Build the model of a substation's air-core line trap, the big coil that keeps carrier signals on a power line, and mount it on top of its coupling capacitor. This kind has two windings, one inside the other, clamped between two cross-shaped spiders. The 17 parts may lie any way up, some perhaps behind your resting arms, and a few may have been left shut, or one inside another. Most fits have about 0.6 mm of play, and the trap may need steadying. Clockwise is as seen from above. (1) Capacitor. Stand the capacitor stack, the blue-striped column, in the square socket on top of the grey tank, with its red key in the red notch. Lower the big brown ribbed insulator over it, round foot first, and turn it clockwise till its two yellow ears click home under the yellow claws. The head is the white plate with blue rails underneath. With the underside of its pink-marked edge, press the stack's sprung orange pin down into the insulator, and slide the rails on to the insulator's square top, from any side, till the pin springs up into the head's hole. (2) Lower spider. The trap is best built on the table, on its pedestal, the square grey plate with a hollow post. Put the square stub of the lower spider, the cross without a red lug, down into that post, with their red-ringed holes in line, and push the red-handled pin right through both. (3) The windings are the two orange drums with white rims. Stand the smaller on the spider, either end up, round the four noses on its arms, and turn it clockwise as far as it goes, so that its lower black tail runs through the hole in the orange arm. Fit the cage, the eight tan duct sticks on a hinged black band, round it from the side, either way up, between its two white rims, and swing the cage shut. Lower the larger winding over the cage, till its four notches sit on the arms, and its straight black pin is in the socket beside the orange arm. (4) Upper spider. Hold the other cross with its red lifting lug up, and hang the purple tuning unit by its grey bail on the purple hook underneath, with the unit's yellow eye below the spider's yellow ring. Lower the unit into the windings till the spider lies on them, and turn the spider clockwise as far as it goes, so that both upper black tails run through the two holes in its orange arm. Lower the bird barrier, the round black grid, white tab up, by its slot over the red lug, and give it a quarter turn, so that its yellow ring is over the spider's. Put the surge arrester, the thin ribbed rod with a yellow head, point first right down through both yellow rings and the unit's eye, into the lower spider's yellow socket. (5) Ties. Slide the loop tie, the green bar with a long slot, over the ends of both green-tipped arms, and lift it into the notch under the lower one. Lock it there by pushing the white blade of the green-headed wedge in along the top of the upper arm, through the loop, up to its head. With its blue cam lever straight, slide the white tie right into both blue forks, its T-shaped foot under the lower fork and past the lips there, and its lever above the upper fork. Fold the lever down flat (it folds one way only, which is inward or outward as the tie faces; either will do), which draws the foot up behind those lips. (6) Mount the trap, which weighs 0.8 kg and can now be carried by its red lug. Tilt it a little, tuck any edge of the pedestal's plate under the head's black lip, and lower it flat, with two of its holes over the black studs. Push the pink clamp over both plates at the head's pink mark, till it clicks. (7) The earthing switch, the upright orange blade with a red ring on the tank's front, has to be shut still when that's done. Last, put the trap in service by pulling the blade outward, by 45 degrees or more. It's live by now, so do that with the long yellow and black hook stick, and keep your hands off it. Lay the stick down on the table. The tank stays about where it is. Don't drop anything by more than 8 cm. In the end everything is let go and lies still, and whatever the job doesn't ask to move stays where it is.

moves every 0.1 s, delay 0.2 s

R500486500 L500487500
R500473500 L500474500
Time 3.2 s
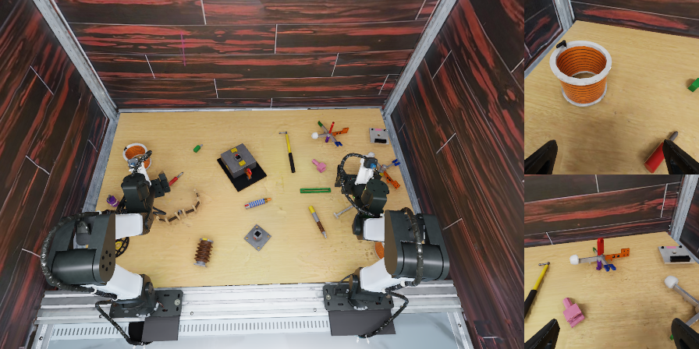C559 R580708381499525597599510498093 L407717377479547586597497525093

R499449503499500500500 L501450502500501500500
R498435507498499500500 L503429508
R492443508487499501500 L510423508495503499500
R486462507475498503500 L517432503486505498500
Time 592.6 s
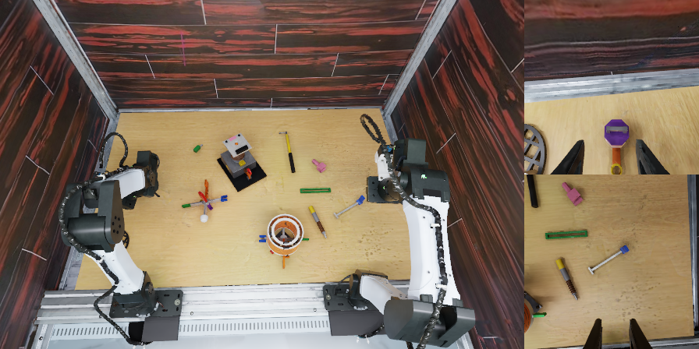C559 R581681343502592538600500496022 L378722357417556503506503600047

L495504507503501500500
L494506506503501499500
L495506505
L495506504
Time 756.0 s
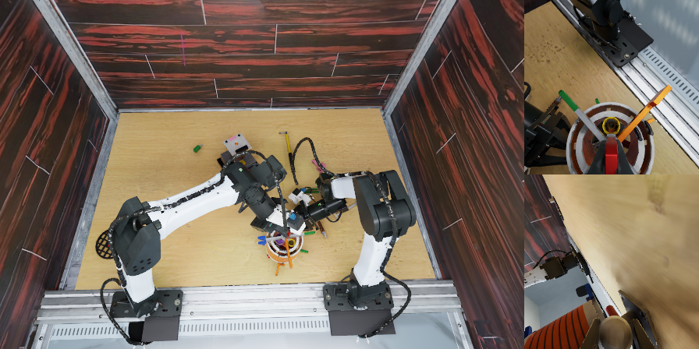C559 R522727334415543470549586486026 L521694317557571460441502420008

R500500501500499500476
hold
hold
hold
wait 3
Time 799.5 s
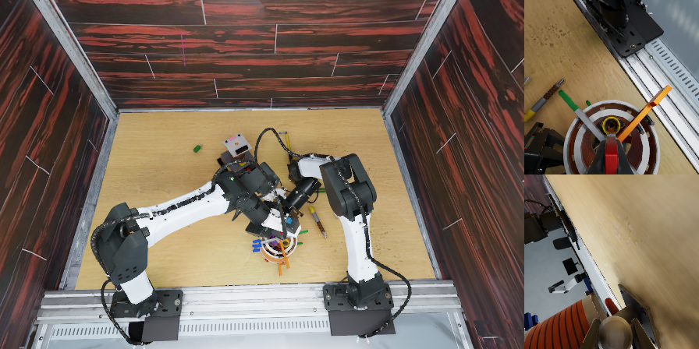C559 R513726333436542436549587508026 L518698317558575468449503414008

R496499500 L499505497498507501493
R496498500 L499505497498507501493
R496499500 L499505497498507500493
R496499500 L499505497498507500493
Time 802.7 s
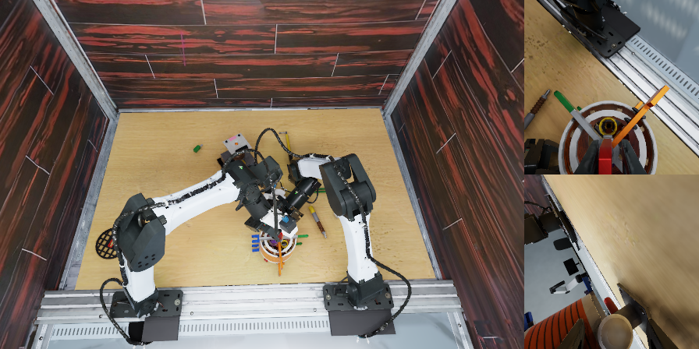C559 R513726333436542435551586506051 L516698316552573454434500425022

R499478504491507502500 L509475500497498490500
R504475509491508502500 L507472502497498490500
R508471512490507502500 L506470504497498490500
R510469513490508502500 L506468505498498490500
R510470510489507502500 L507467506499498489500
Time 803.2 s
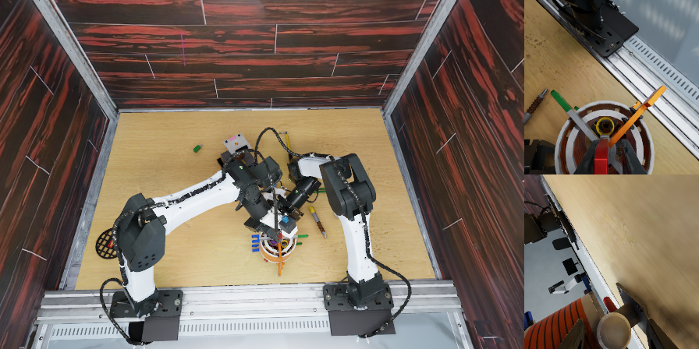C559 R513726335437543436551586507051 L516698316551572453434498425022

R508470505488506501500 L507468506499498489500
R503473502488506502500 L507468506499498489500
R500475499488506502500 L506466507499498489500
R497476498488507502500 L506465507499498488500
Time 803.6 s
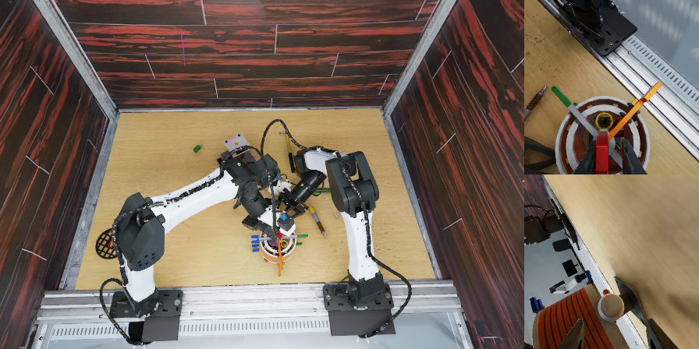C559 R517724339436544436551586508051 L514697316550573453434497425022

R497477498489507502500 L505466507499499489500
R496477499490507502500 L505467506499499489500
R496477499490507502500 L507467505499499489500
R496477500490508502500 L509472503499498489500
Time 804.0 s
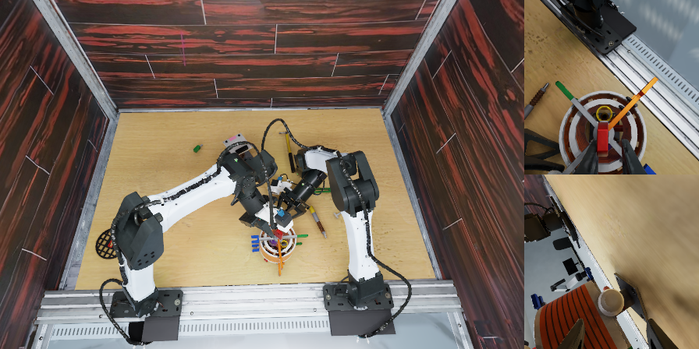C559 R518724339437543435551586507051 L512695318550573453435497424022

R496477500490508502500 L510474502499498489500
R496477500490508502500 L511475502499498489500
R496477500489508502500 L511475503499498489500
R496477500490508502500 L511475503499498489500
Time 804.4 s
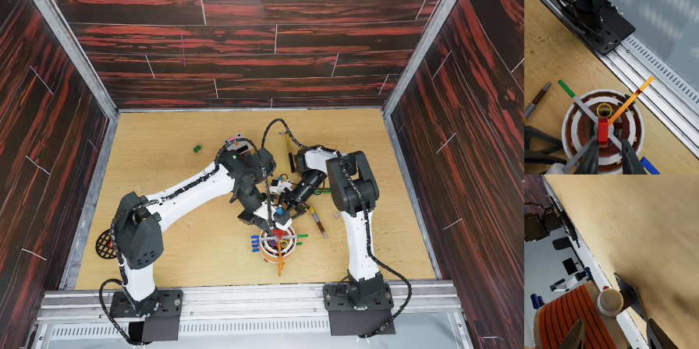C559 R518724339437543435551586507051 L512693319550573453434497425022

R496477500490508502500 L511475502499498489500
R496477500489508502500 L511475503499498488500
R496477500489508502500 L511475503499498488500
R496477500490508502500 L511475503499498488500
R496477500490508502500 L511475502499498489500
R496477500490508502500 L511475502499498489500
R495477500490508502500 L511476502500498489500
R496477500490508502500 L510476502500498490500
R495477500490507502500 L510477502500498490500
R495478500490507503500 L510477502500499490500
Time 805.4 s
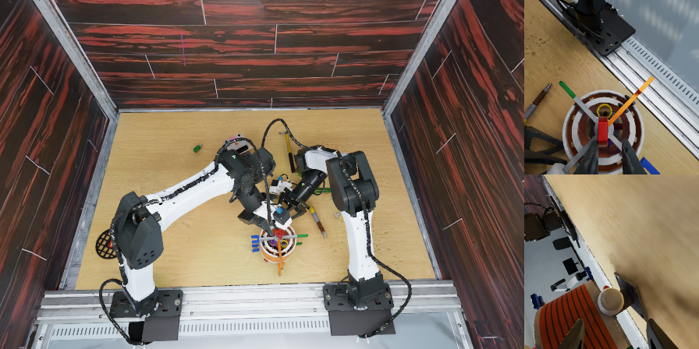C559 R518723339437543435551585507051 L512693319551572453434497425022

R495478500491507503500 L510477502500499490500
R495479500491507503500 L510477502500498490500
R495480500491507503500 L510477502500498490500
R495480500491507503500 L509477502500498490500
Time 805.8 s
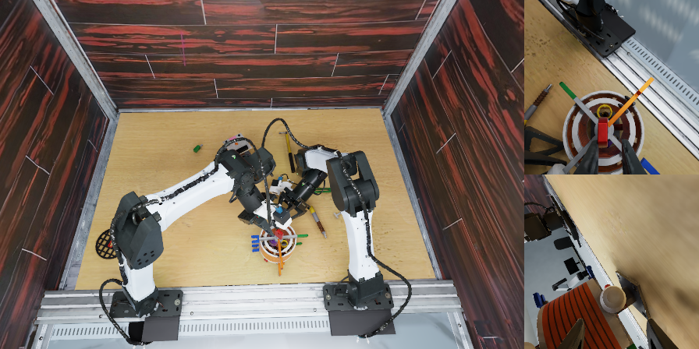C559 R518723339437542435552585506051 L512693319551572453434497425022

R495480501492507503500 L509477502500498490500
R495480501492507503500 L509477502500498490500
R495481501492507503500 L509478502500498490500
R495481501492507503500 L509478502500498490500
R494480501492507503500 L508479502501499492500
R495480501492507503500 L507481502501499493500
R495481501492507503500 L506481501501499493500
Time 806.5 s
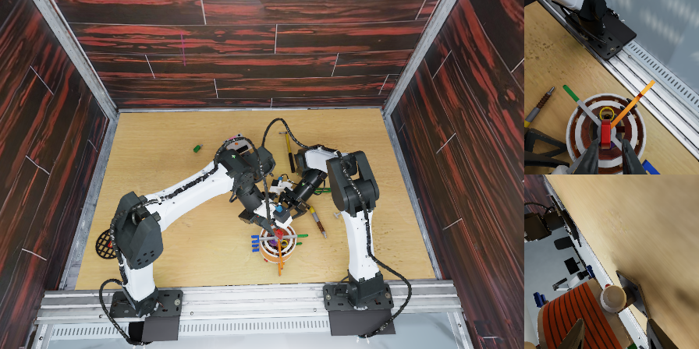C559 R518723339437542435552585505051 L513692319553570452434498425022

R494480501492507503500 L506482501501499493500
R494480501492507503500 L506482501500499494500
R495481501492507503500 L506482501500499494500
R499476503496507504500 L501484503500497496500
R502472505501507505500 L497486505499496498500
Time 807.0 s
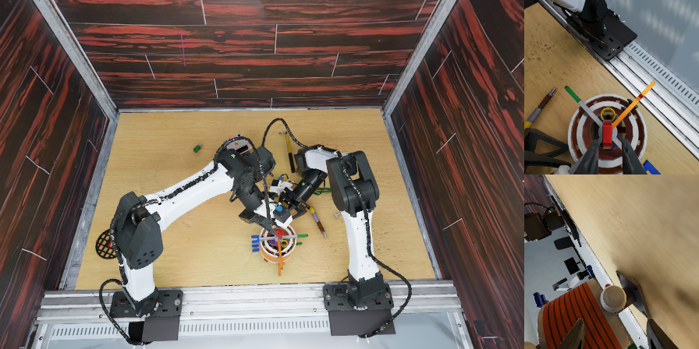C559 R518723339437542435552585505051 L513691319553570453434499425022

R512466507507506503500 L494488508499494500500
R519460507513505500500 L492489509499492501500
R527457507517505496500 L490490511499490503500
R531459506518506493500 L488491513499488504500
